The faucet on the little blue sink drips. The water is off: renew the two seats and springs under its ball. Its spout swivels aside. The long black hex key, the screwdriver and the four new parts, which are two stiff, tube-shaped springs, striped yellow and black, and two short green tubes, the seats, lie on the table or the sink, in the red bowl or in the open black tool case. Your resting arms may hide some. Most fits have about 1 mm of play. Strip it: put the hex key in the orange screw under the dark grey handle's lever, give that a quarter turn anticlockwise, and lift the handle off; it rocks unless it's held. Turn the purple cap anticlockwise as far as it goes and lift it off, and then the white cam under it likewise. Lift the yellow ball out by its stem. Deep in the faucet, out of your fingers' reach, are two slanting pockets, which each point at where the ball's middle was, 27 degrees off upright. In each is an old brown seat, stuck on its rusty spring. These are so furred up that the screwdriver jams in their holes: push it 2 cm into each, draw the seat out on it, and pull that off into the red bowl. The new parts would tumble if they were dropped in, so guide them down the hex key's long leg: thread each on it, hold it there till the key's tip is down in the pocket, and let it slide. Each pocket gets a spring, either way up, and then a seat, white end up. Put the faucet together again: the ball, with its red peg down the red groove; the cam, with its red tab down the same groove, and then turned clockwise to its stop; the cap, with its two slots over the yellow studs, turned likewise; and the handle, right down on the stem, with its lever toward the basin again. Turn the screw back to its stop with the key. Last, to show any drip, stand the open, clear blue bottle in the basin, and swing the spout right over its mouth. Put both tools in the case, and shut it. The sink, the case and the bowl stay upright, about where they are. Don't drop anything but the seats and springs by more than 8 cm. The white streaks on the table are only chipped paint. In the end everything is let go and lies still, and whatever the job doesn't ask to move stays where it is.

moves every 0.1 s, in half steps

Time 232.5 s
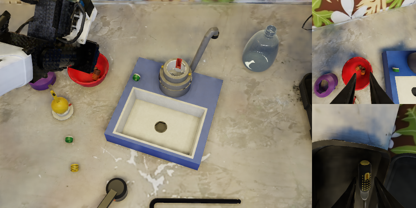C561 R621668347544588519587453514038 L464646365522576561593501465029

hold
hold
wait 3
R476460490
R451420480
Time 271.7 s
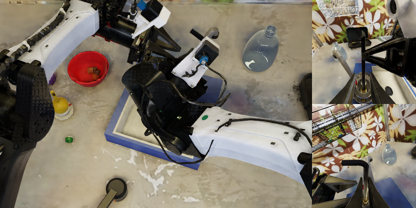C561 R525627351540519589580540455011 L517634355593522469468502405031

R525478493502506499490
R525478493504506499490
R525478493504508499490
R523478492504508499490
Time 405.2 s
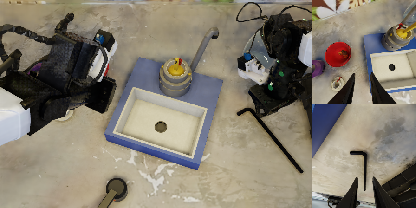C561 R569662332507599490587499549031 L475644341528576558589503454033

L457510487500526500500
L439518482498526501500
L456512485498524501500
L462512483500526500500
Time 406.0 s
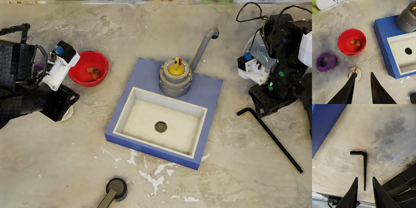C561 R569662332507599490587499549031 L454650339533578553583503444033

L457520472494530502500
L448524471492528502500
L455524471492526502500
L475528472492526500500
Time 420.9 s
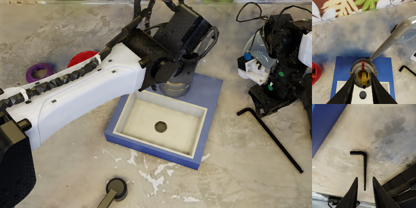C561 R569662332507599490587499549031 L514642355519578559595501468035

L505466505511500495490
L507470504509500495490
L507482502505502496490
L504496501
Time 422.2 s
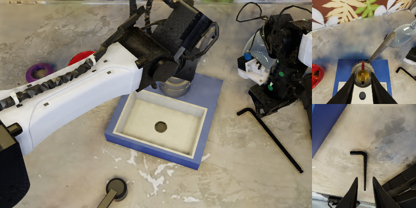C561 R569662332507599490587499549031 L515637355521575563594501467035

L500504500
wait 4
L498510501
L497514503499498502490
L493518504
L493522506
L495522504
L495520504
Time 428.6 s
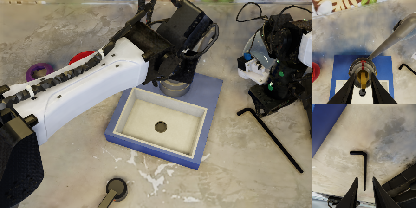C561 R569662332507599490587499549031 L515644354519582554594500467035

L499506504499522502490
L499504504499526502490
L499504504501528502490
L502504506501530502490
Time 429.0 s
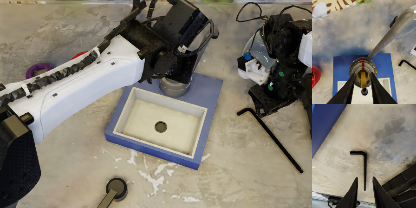C561 R569662332507599490587499549031 L515644354523583551591500458035

L502504506502536501490
L502502506502544501490
L501502504502550501490
L501502504502552501490
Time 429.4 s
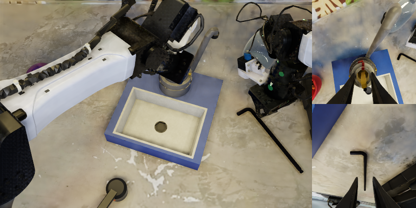C561 R569662332507599490587499549031 L515644354532583545582499443035

L501502504505554503490
L501502504505554503490
L501502504505554503490
L501502504505554503490
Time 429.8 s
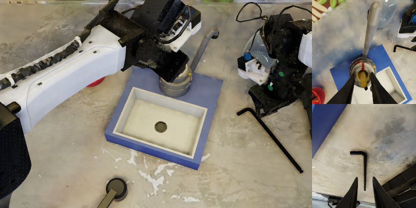C561 R569662332507599490587499549031 L515644355542583536567498426035

L501502504507554502490
L501502504507554502490
L499502504507540502490
L499502504505528505490
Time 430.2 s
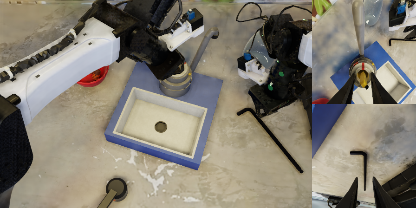C561 R569662332507599490587499549031 L516644355549582528550499414035

L500504506505516505490
L500502506505510505490
L499502504505508503490
L500502506505508503490
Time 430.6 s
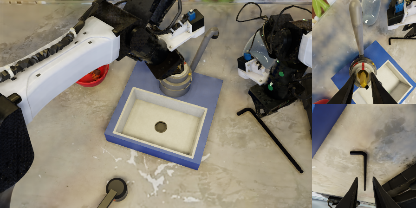C561 R569662332507599490587499549031 L516644355550583527548499412035

L499502504503508503490
L499502504503506503490
L500500500500500500490
hold
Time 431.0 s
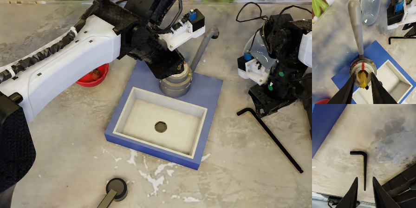C561 R569662332507599490587499549031 L516644355549583526548499412035

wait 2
L500500500500500500520
L500500500500500500520
L500500500500500500518
L499500504500494500500
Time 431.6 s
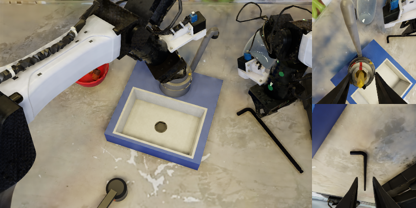C561 R569662332507599490587499549031 L516644354550583524544499410053

L498498507500492500500
L498498507499490498500
L500498506499492498500
L500498506499492498500
L479468493500490500500
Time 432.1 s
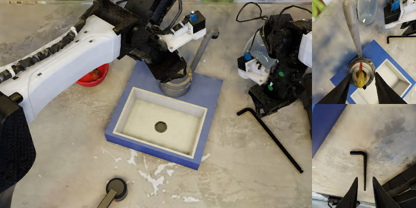C561 R569662332507599490587499549031 L516644354550583524546499411053

L462436482502488501500
L450426478505488503500
L449414479506490498500
L447420496514494490500
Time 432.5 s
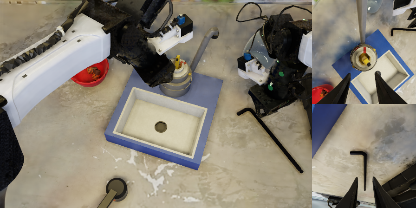C561 R569662332507599490587499549031 L507643350541588523552498415053

L440432508517496487500
L431446515519498484500
L463442523522502483500
L470440527526506480500
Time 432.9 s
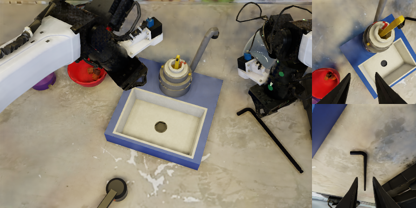C561 R569662332507599490587499549031 L491646349536590523560496420053

L473438528530508479500
L459442526530508479500
L471434529530508479500
L472434533530510479500
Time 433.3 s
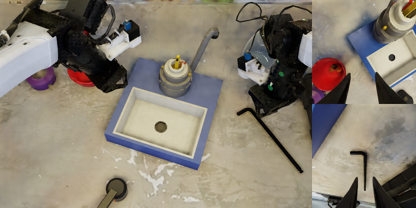C561 R569662332507599490587499549031 L480649350536590524562496422053

L472438533530512481500
L457446531530510481500
L469442529531510483500
L469440531531510483500
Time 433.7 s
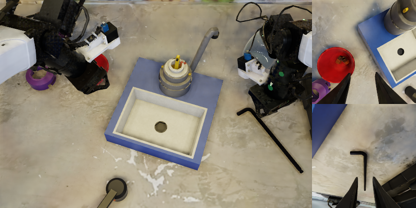C561 R569662332507599490587499549031 L469652351536590525565495424053

L468440534533510483500
L455448533531510483500
L468444534531510485500
L468444536532510487500
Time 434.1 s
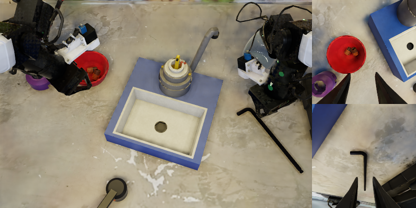C561 R569662332507599490587499549031 L458654351537589527567494426053

L466446536532512487500
L452452536532510487500
L462448535530510490500
L464452535530510490500
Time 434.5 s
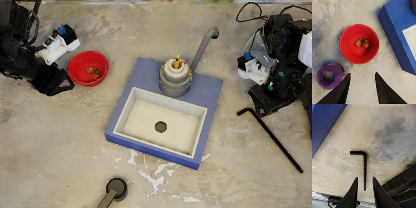C561 R569662332507599490587499549031 L447656352537588529569494428053

L463454537530512490500
L450462537530510490500
L460462536529510492500
L460470536527510493500
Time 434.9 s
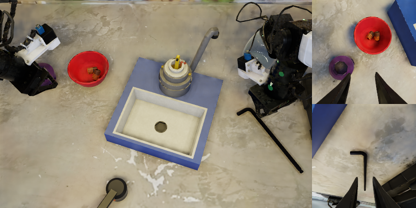C561 R569662332507599490587499549031 L436657353537587532571495430053

L462474535525512493500
L456480537525510493500
L456476537526508495500
L470474542526510495500
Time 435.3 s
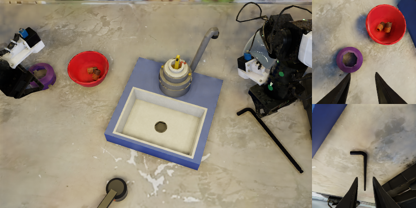C561 R569662332507599490587499549031 L427660353537587533573494432053

L485474544528512494500
L492474546528512494500
L493470550528512496500
L495466549528512496500
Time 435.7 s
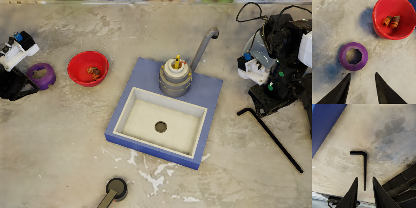C561 R569662332507599490587499549031 L423664354538587532573494432053

L497464549528512496500
L497460549528510496500
L495458551530510496500
L496456553531510498500
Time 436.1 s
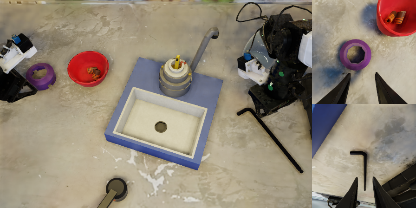C561 R569662332507599490587499549031 L421666354538587532573493432053

L500454552529510498500
L504452551529512498500
L506450550529512498500
L507450546528510496500
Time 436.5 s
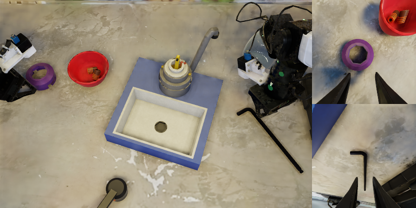C561 R569662332507599490587499549031 L420666355538587533573494432053

L507450546528510496500
L507450546528510496500
L507454540524508497500
L506466528518506499500
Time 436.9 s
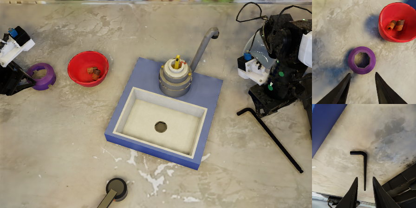C561 R569662332507599490587499549031 L421663359540583539571498430053

L504478513510504499500
L504484505506502500500
L501486502
L500488500
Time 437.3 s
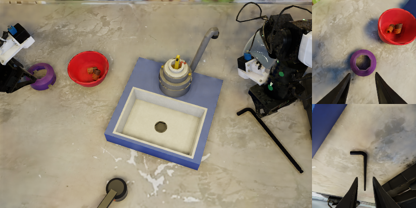C561 R569662332507599490587499549031 L421661361541582541570500429053

L500490500
L499496498
hold
L501504498
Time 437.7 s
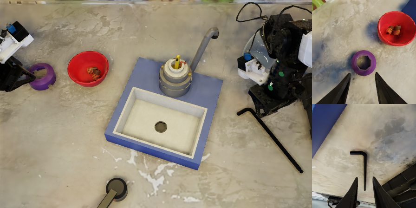C561 R569662332507599490587499549031 L421660361541581542570501429053

L501504498
L501504498
L501504498
L501504498
L499504498
L499504498
L499504498
L499504498
L499504496
L510520506498500501537
L520532511498500501537
L520538513496500501520
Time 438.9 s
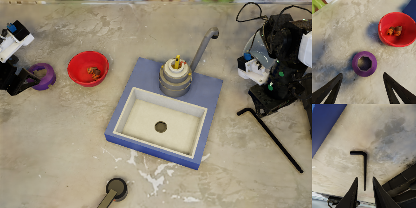C561 R569662332507599490587499549031 L422660362540581543570503429089

L522548513
L518554512493498498500
L513554509493498498500
L510546507494498500500
